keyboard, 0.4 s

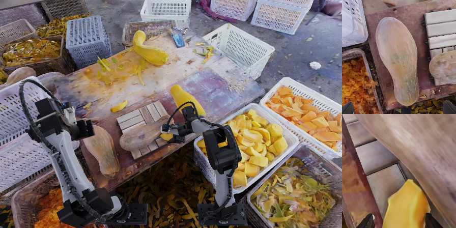R -36 883 448, -72 69 2, -5 -8 100, 55. L -385 633 341, -14 91 40, 94 0 34, 93. Camera 927, -2 83 56, 100 3 0

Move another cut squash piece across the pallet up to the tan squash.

R> d13 r47 s10 q1 x1
